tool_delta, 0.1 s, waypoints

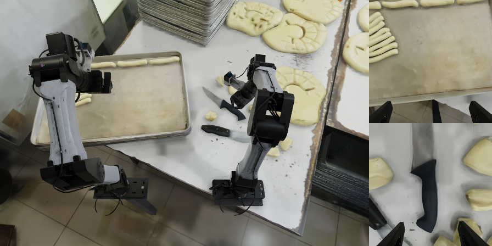R 226 843 532, -17 98 12, 72 4 69, 66. L -303 609 452, 1 88 47, 100 -1 -1, 94. Camera 925, -1 89 46, 100 1 0

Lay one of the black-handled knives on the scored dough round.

R505498510497503491499 L500500500500500500501
